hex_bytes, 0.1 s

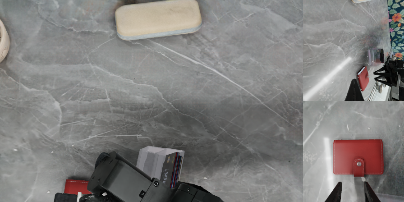R -72 694 51, -50 86 3, 9 2 100, 37. L -268 625 243, 78 61 9, 61 -74 -29, 0. Camera 752, 0 94 35, 100 0 0

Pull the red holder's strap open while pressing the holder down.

80880883380280480B9F2800800800800800800FFF
